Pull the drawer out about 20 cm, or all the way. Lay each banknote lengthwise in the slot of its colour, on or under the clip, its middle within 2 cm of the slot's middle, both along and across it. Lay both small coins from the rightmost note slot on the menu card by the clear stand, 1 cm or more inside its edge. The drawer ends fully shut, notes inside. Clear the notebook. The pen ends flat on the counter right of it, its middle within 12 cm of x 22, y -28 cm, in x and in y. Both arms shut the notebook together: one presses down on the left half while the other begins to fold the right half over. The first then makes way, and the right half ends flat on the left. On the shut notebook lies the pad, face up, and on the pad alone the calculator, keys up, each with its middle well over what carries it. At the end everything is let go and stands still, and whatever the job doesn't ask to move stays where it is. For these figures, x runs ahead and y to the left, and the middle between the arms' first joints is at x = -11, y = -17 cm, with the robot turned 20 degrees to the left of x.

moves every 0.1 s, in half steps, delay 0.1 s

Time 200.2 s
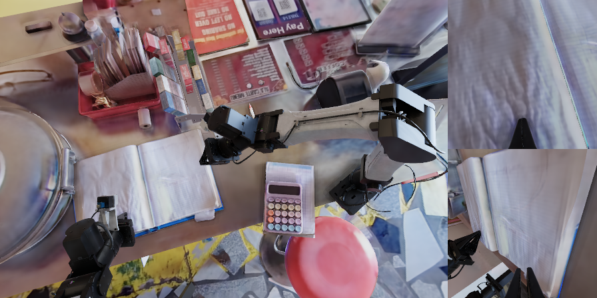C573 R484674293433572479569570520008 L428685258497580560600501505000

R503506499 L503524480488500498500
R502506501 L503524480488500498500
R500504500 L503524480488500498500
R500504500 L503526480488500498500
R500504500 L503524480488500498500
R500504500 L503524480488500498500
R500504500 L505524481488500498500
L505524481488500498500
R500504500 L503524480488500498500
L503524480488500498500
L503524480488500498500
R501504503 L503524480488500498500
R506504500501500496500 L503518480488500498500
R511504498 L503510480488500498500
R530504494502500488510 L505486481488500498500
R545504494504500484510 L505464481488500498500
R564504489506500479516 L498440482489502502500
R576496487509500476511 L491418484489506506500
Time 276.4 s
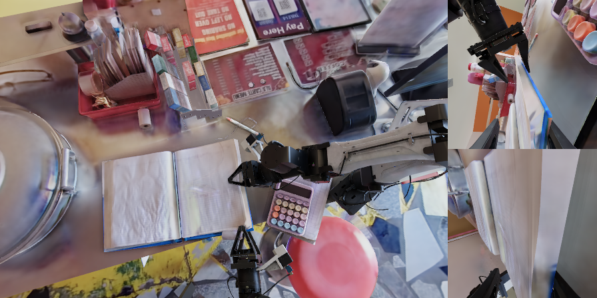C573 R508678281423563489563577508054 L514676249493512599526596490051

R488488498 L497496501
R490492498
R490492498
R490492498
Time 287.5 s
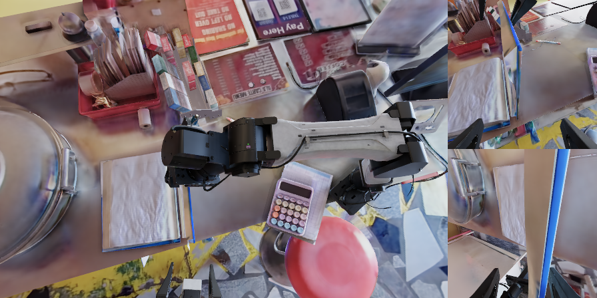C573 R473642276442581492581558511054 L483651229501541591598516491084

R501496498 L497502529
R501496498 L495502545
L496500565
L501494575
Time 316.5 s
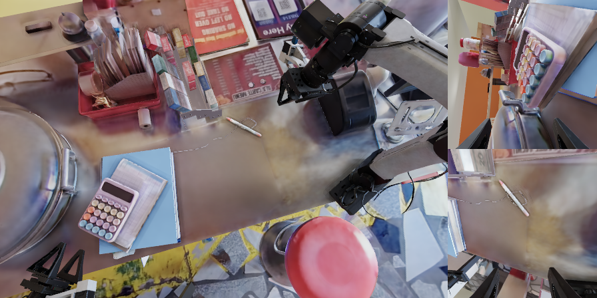C573 R543645327468594489590533529054 L406663238526527593514594469068

L499484502
L502494501
hold
hold
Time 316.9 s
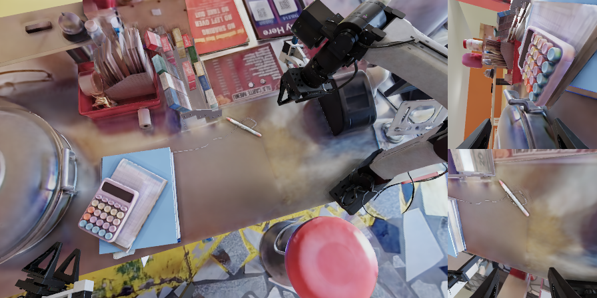C573 R543645327468594489590533529054 L406660238526527593511595470068

hold
hold
hold
hold
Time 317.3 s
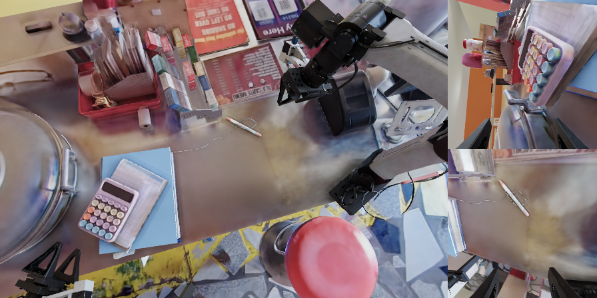C573 R543645327468594489590533529054 L406660238526527593511595470068

hold
hold
hold
hold
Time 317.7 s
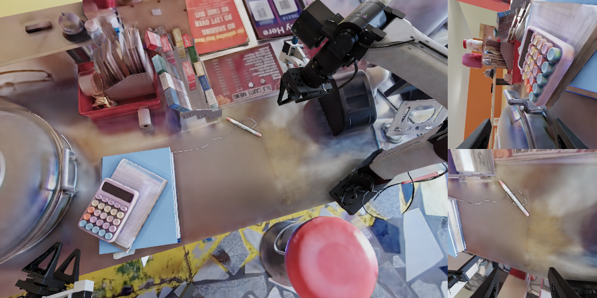C573 R543645327468594489590533529054 L406660238526527593511595470068

hold
hold
hold
hold
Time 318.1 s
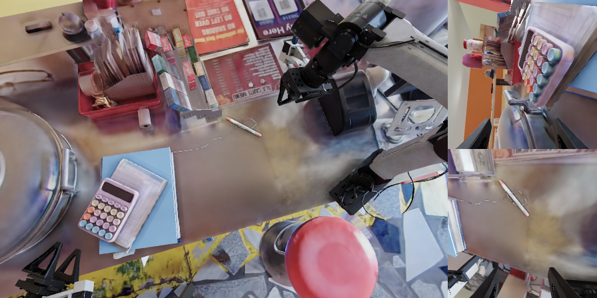C573 R543645327468594489590533529054 L406660238526526593511595470068

done
